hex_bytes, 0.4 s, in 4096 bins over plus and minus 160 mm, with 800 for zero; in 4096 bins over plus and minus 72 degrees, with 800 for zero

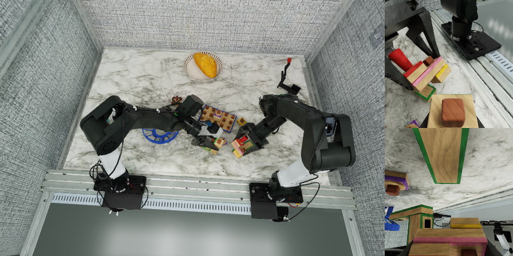R 196 776 320, -61 72 -32, 49 3 -87, 63. L 100 754 317, 81 40 -44, -48 2 -88, 31. Camera 865, 0 89 46, 100 0 0

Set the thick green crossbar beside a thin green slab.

800800800800800800C5574383D8DE71689785CFFF
